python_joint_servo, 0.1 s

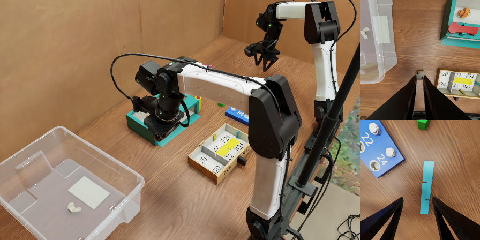R joints -34 122 104 -73 -9 -91, 352 -455 105, 6 14 -99, 84 -53 -3, 56. L joints -4 96 88 -66 -2 -5, 364 228 191, 25 1 -97, 2 -100 -1, 14. Camera -44 666 779, 46 -60 -66, -79 -61 0
right.servo_j([-0.588, 2.136, 1.813, -1.281, -0.156, -1.595])
right.gripper.move(0.056)
left.servo_j([-0.074, 1.683, 1.528, -1.154, -0.029, -0.088])
left.gripper.move(0.014)

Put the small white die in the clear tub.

right.servo_j([-0.578, 2.235, 1.872, -1.238, -0.036, -1.536])
right.gripper.move(0.057)
left.servo_j([0.023, 1.731, 1.627, -1.193, 0.013, 0.022])
left.gripper.move(0.000)
